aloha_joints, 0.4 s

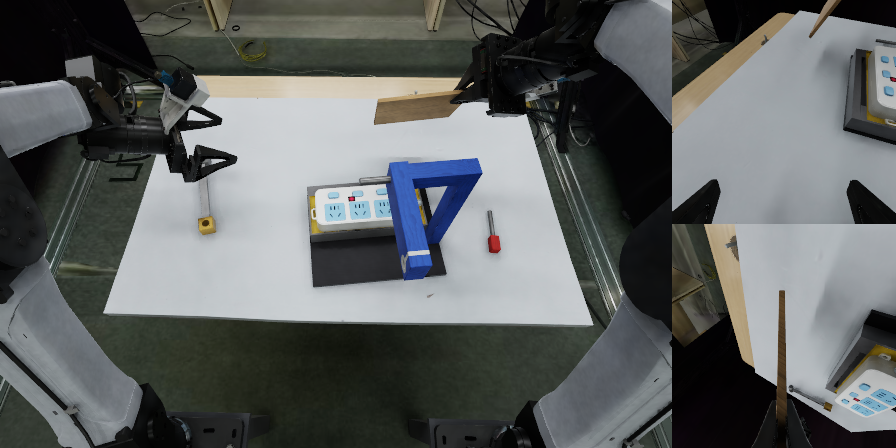R joints -3 115 105 -54 -28 80, 484 -176 187, 40 45 -80, -86 -10 -50, 6. L joints 16 122 86 -38 59 72, 459 212 110, 37 -79 -49, -90 -43 0, 94. Camera 58 1 574, 46 2 -89, 2 -100 -1
[0.278, 2.121, 1.501, -0.670, 1.036, 1.250, 0.99, -0.054, 2.008, 1.828, -0.944, -0.493, 1.397, 0.06]

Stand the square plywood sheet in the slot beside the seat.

[0.278, 2.121, 1.501, -0.670, 1.036, 1.250, 1.00, 0.076, 2.055, 1.995, -1.253, -0.423, 1.545, 0.00]
